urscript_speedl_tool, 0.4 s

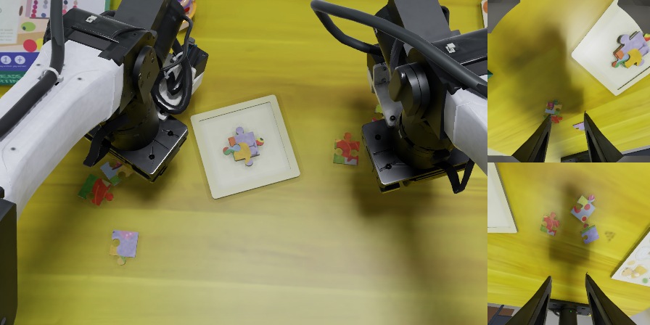R 159 775 240, 0 100 0, 96 0 29, 45. L -127 806 268, 0 100 -4, 82 -2 -57, 45. Camera 853, -1 95 31, 100 2 0

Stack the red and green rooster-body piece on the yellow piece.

speedl(in_tool([0.000, 0.000, 0.000, 0.00, 0.00, 0.00]), a=5) # right
rq_move(126) # right
speedl(in_tool([-0.035, -0.031, 0.011, 0.00, -0.02, 0.33]), a=5) # left
rq_move(128) # left
